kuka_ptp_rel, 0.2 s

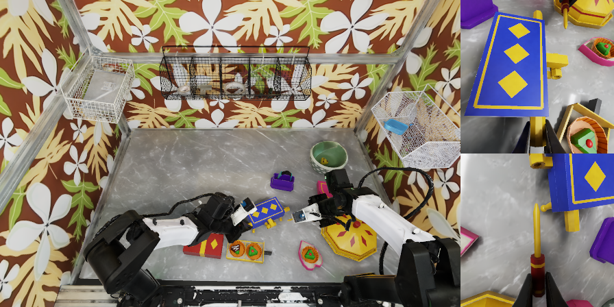R joints 6 77 45 -42 -19 -99, 256 -214 74, 21 35 -91, 92 26 31, 12. L joints -43 90 33 13 24 8, 221 0 58, 20 -75 -63, -91 -39 18, 15. Camera -117 59 888, 63 0 -78, 0 -100 0

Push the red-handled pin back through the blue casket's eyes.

R: PTP_REL {A1 1.02, A2 0.70, A3 -2.68, A4 3.91, A5 0.36, A6 0.59}
R: GRIP(0.0)
L: GRIP(5.2)
